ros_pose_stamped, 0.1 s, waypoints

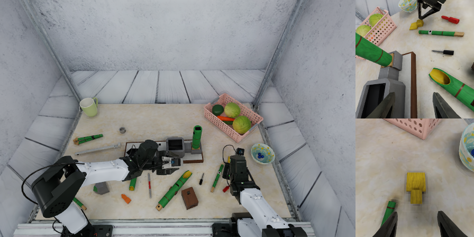R 265 -332 57, 69 -20 -70, -27 -96 0, 53. L 268 -59 109, 29 -80 -53, -89 -2 -45, 53. Camera -127 -64 881, 65 0 -76, -1 -100 0
right_pose: {position: {x: 0.2654, y: -0.3321, z: 0.0574}, orientation: {x: 0.912, y: -0.127, z: 0.387, w: 0.055}}
right_gripper: {position: 0.0526}
left_pose: {position: {x: 0.2682, y: -0.0593, z: 0.1086}, orientation: {x: 0.550, y: -0.681, z: 0.456, w: 0.159}}
left_gripper: {position: 0.0526}

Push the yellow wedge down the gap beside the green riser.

right_pose: {position: {x: 0.2615, y: -0.3308, z: 0.0502}, orientation: {x: 0.916, y: -0.122, z: 0.380, w: 0.046}}
right_gripper: {position: 0.0520}
left_pose: {position: {x: 0.2679, y: -0.0601, z: 0.1091}, orientation: {x: 0.551, y: -0.680, z: 0.457, w: 0.159}}
left_gripper: {position: 0.0523}
